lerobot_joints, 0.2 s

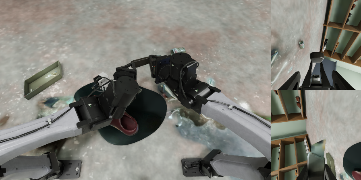R joints 34 79 59 2 9 97, 383 -82 268, 85 41 -33, -33 -7 -94, 28. L joints -61 85 68 -7 -42 -117, 310 -1 287, 91 -27 -30, 33 8 94, 57. Camera -4 1 724, 48 -3 -88, -1 -100 2
{"right_j1.pos": 34.5, "right_j2.pos": 79.2, "right_j3.pos": 59.0, "right_j4.pos": 1.8, "right_j5.pos": 8.9, "right_j6.pos": 96.9, "right_grip.pos": 30, "left_j1.pos": -61.5, "left_j2.pos": 84.6, "left_j3.pos": 68.1, "left_j4.pos": -7.3, "left_j5.pos": -41.7, "left_j6.pos": -117.2, "left_grip.pos": 62}

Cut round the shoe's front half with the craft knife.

{"right_j1.pos": 34.5, "right_j2.pos": 79.2, "right_j3.pos": 58.9, "right_j4.pos": 1.8, "right_j5.pos": 8.9, "right_j6.pos": 96.9, "right_grip.pos": 0, "left_j1.pos": -61.5, "left_j2.pos": 84.6, "left_j3.pos": 68.1, "left_j4.pos": -7.3, "left_j5.pos": -41.7, "left_j6.pos": -117.2, "left_grip.pos": 61}
